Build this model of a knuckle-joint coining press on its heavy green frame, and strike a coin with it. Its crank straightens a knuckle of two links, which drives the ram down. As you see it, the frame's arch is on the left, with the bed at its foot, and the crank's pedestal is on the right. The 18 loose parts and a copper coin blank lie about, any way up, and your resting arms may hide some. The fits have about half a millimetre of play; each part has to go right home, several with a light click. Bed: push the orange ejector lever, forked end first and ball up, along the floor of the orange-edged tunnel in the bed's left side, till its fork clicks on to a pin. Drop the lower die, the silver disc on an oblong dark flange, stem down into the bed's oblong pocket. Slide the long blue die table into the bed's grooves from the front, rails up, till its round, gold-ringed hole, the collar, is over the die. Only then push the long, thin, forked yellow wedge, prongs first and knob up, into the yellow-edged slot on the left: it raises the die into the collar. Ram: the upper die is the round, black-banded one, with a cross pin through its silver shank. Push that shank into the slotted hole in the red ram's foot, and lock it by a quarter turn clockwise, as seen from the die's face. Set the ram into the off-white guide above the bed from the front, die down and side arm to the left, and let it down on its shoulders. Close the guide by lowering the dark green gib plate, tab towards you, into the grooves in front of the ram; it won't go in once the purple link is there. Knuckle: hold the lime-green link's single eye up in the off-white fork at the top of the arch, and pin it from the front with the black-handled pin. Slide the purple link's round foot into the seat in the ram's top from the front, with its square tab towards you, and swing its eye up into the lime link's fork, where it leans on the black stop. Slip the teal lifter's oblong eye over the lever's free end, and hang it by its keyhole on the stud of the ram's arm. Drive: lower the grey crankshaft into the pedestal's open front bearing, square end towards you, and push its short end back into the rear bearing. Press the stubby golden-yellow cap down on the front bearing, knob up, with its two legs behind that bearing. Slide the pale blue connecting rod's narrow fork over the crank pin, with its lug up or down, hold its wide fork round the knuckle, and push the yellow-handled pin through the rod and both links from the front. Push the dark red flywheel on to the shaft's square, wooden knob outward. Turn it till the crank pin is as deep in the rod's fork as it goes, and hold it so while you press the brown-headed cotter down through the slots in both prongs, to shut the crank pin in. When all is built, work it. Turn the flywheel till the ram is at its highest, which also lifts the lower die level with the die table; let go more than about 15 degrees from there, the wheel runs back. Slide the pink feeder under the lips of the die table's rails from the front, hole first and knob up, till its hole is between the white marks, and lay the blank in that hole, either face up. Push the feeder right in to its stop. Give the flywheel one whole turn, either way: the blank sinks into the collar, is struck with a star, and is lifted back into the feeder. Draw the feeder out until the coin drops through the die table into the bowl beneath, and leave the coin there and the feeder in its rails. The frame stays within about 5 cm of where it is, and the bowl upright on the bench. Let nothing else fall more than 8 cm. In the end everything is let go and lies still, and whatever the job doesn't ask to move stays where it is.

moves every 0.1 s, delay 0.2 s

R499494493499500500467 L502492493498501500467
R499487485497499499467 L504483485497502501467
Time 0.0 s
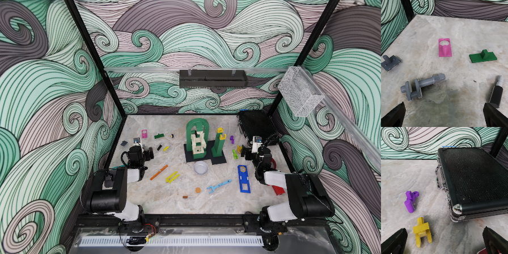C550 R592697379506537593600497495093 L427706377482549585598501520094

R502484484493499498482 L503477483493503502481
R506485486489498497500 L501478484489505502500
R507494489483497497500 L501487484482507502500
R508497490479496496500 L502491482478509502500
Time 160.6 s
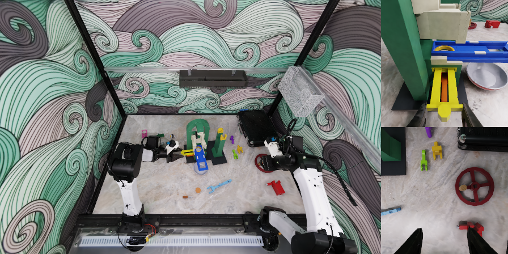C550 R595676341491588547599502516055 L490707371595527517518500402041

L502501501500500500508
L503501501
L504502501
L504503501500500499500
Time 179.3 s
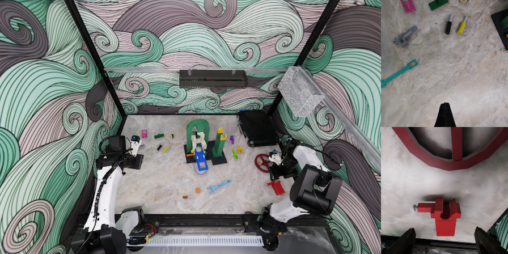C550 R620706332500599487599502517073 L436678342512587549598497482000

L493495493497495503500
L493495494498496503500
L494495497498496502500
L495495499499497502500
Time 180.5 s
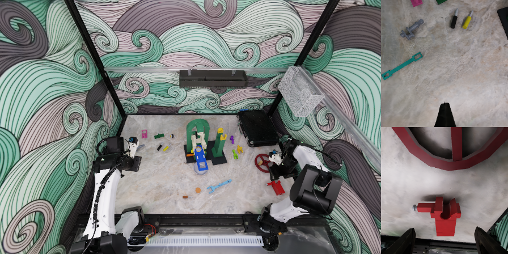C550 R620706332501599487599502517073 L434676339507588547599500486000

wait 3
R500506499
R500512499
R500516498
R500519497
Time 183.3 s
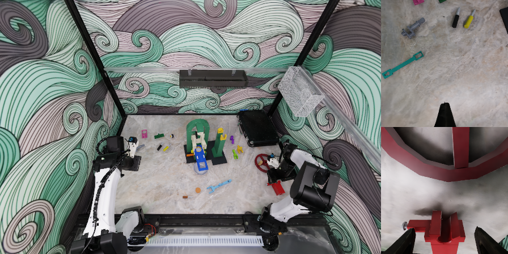C550 R620714332501599488599502517073 L434677339506588547599500487000

R500500500500500500460
R500500500500500500460
R500500500500500500460
R500500500500500500460
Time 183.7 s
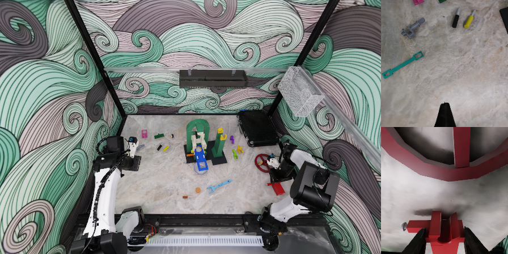C550 R620715331501599487599502517046 L434677339506588547599500487000

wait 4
R500498500 L505494509502504499540
R500496500 L509488518504507497540
R500493500 L514496529506511496540
R500490500 L518506535507513495517
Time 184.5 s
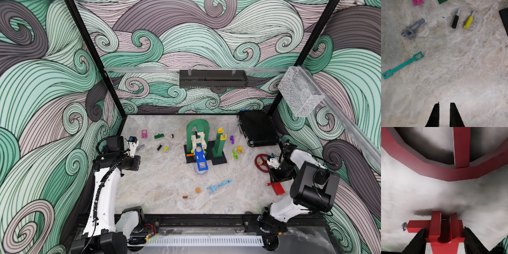C550 R620715331501599487599502517046 L434676341508588547599499486039

R500487500 L520516539507514495510
R499477500 L521522540507515495500
R498468502502500499490 L521526540507515495500
R498462502504500499490 L521526540508516494500
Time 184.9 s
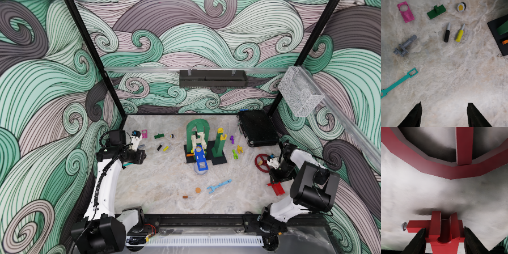C550 R620714331500599486599503517046 L438678352518585549597494475055

R497469501503500499490 L516517529507512496500
R490472498505501500490 L515517529508513496500
R483473498508501500490 L516519530509514495500
R478470498512501499490 L518527534508516494500
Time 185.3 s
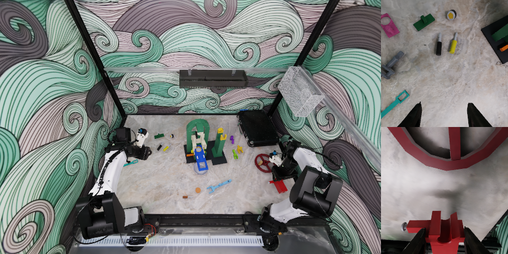C550 R620706331501599489599500517046 L441685362527582551593491465055

R469468505516502500490 L519531535510517494500
R464470509516503501490 L519527537513518494500
R468476511514503502490 L517519531514517495500
R471475512516504506490 L519515533515518496500
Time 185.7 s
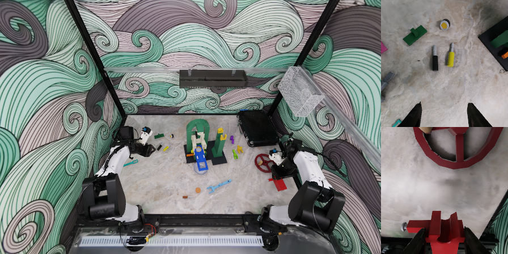C550 R613697332505600505598494519046 L445694372538577551587488453055

R473471511518506509490 L520513533516519496500
R473467514521505510490 L521512536516520498500
R471464518522503510490 L521508539517520499500
R473464521522501508490 L523502541517520502500
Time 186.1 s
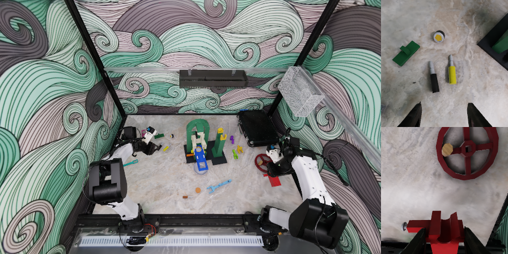C550 R606690335501598520599496515046 L448702382549570551579489439055

R474464524522500507490 L524501541516520503500
R478464523521500506490 L525504537513519504500
R481465520519500505490 L524507531510517504500
R485468517516501505490 L520509520506513504500
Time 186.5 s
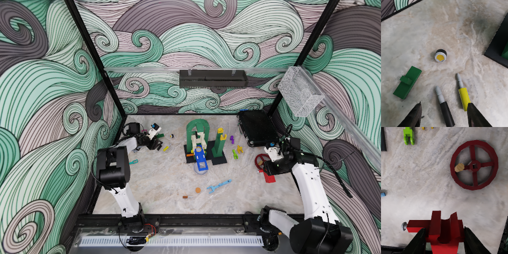C550 R599684337495594533599500516046 L453703396556565552568501426055

R490473515513501504490 L518510513504510503500
R493478514511501503490 L517512509502508502500
R495481514510501502490 L516513507501507502500
R495481514510500502490 L515513506500506501500
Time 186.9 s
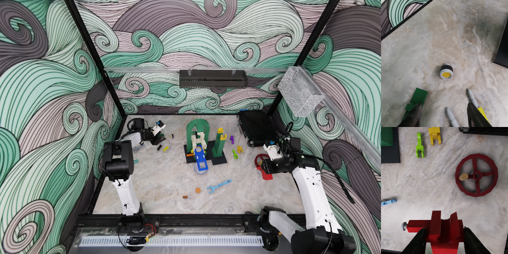C550 R597680338493592539599501515046 L457705403558564550560508421055

R496481513510500502490 L511510502500505501500
R496481513510500501490 L510510502500504501500
R496483512509500501490 L510511501500503500500
R497488509506500501490 L511513501500503500500
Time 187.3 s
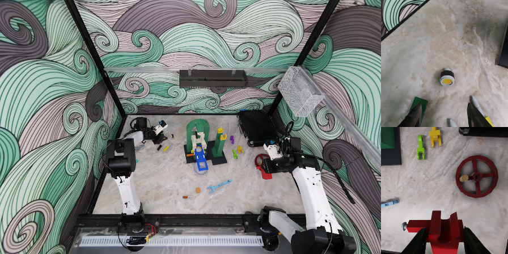C550 R596679339492591542599501515046 L458707405559564549558509419055

R499495505503500501490 L512513502500503500500
L512512502
L510509502
L508507502
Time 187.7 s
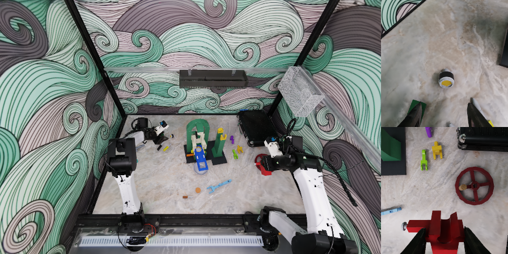C550 R595675341491588547599501516046 L460709405559564548557509418055

R501502499 L506505501
L506505501
L506506500
L506506500
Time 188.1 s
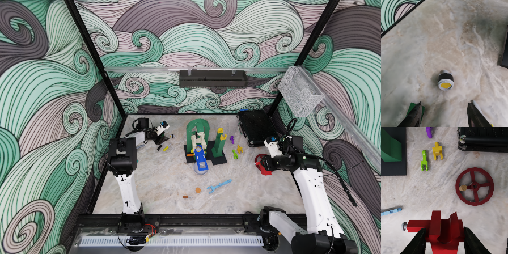C550 R595675341491588547599501516046 L460709406560564548556510418055

L505505500
L504503499
L502501500
hold
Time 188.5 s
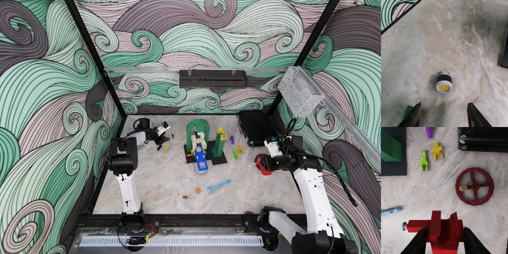C550 R595675341491588547599501516046 L462711406560564547555509417055

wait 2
L502504502
L505508504499499500500
L507511507499498500500
L508512508499497500500
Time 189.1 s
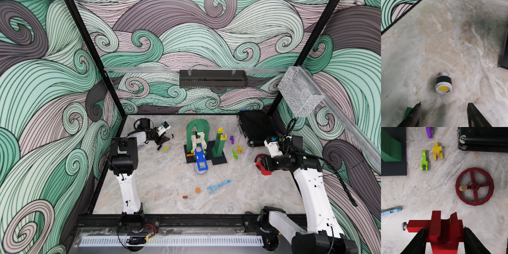C550 R595675341491588547599501516046 L463712406560564547555510417055

L507510510500497500500
L506507510500497500500
L504504509
L503503508
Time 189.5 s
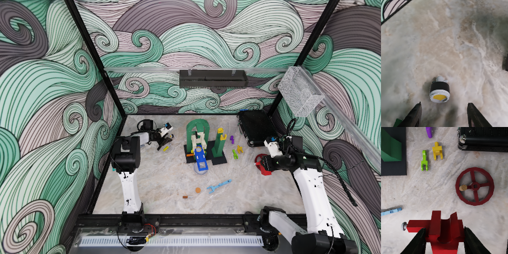C550 R595676341491588547599502516046 L466716408560565547555509417055

L503504508
L502504507
L502504505
L502503505
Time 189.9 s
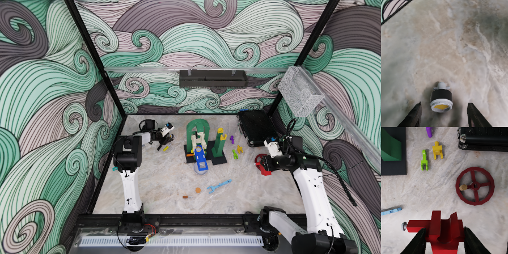C550 R595676341491588547599502516046 L467717410560564547555509417055

L502502505
L502502505
L500502503
L499501502
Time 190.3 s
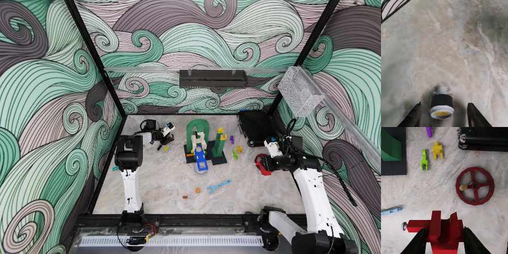C550 R595676341491588547599502516046 L468718411560564547556509417055

L499501502
L498501502
L498501502
hold
hold
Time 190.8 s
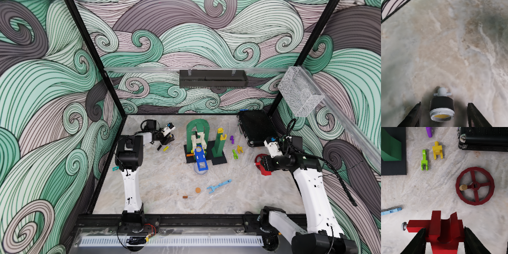C550 R595676341491588547599502516046 L468718411560564548556509418055

hold
L500499501500500500460
L500499500500500500460
L500500500500500500462
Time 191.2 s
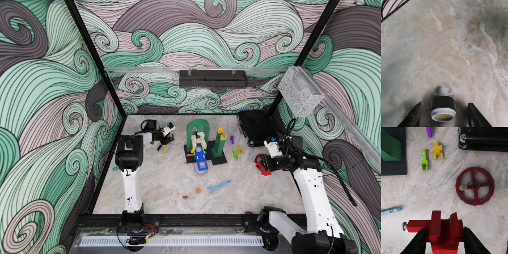C550 R595676341491588547599502516046 L468719411559565548557509418038

L500500499500500500474
L500500499500500500474
L500500499500500500474
hold
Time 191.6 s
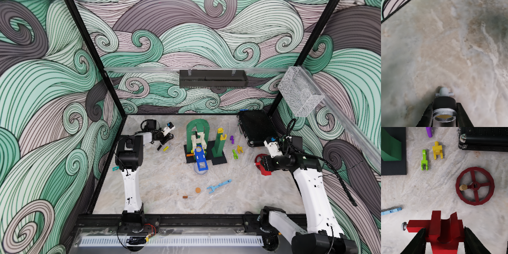C550 R595676341491588547599502516046 L468719411559565548557509418027

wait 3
R495486499500501503490 L500498499
R490473497499503505490 L500496499
R478468503498506511490 L500492499
R465469509498508517490 L500488499
R468483506496508516490 L500488499
R466489505493510518490 L501474493500499500490
R463488507492511519490 L502460488499498500490
